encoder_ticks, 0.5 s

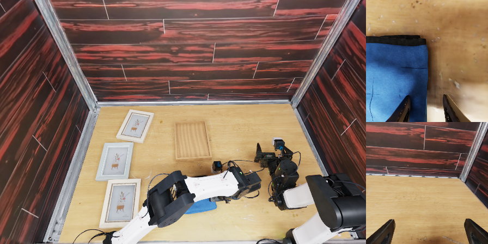R joints 4 93 14 72 10 -4, 380 -304 120, 99 -10 -12, -9 -99 9, 90. L joints -68 133 105 -68 -23 -77, 222 -59 20, 33 23 -91, 17 -97 -19, 41. Camera -107 69 882, 63 0 -77, -1 -100 0
2098,3107,2207,2870,2162,2000,90,1274,3560,3247,1275,1781,1175,41

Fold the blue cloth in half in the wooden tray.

2098,3107,2207,2870,2162,2000,90,1275,3561,3241,1279,1781,1177,0
